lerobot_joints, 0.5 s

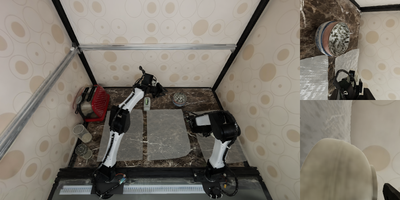R joints 10 112 49 -42 75 16, 274 -419 52, 8 -96 -26, 2 -26 97, 79. L joints -25 136 128 -33 42 -58, 506 -56 198, 22 -85 -48, 10 -47 87, 31. Camera -124 64 881, 63 -1 -77, -1 -100 0
{"right_j1.pos": 10.0, "right_j2.pos": 112.3, "right_j3.pos": 49.0, "right_j4.pos": -41.6, "right_j5.pos": 75.0, "right_j6.pos": 16.0, "right_grip.pos": 83, "left_j1.pos": -24.8, "left_j2.pos": 136.0, "left_j3.pos": 127.7, "left_j4.pos": -32.9, "left_j5.pos": 42.5, "left_j6.pos": -58.1, "left_grip.pos": 33}

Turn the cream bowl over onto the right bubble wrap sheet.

{"right_j1.pos": 13.2, "right_j2.pos": 104.8, "right_j3.pos": 52.5, "right_j4.pos": -52.0, "right_j5.pos": 61.4, "right_j6.pos": 16.4, "right_grip.pos": 83, "left_j1.pos": -24.8, "left_j2.pos": 136.0, "left_j3.pos": 127.7, "left_j4.pos": -32.9, "left_j5.pos": 42.5, "left_j6.pos": -58.1, "left_grip.pos": 33}
